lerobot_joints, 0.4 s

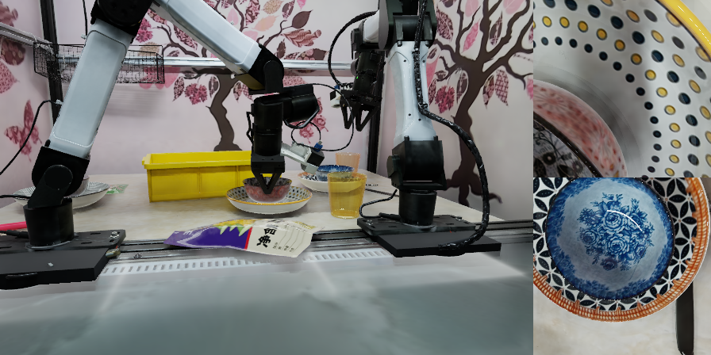R joints -10 110 108 -86 -12 -31, 366 -337 192, 6 18 -98, 36 -92 -15, 43. L joints -73 113 81 -49 -16 28, 169 -58 63, 32 -5 -94, -93 15 -33, 4. Camera -530 57 216, 97 -16 -18, -16 -99 0
{"right_j1.pos": -9.9, "right_j2.pos": 110.2, "right_j3.pos": 108.3, "right_j4.pos": -85.7, "right_j5.pos": -11.5, "right_j6.pos": -31.1, "right_grip.pos": 47, "left_j1.pos": -72.5, "left_j2.pos": 112.8, "left_j3.pos": 80.7, "left_j4.pos": -48.9, "left_j5.pos": -15.7, "left_j6.pos": 28.5, "left_grip.pos": 4}

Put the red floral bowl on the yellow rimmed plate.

{"right_j1.pos": -9.9, "right_j2.pos": 110.2, "right_j3.pos": 108.3, "right_j4.pos": -85.7, "right_j5.pos": -11.5, "right_j6.pos": -31.1, "right_grip.pos": 47, "left_j1.pos": -72.4, "left_j2.pos": 112.7, "left_j3.pos": 80.0, "left_j4.pos": -48.0, "left_j5.pos": -15.7, "left_j6.pos": 28.6, "left_grip.pos": 46}
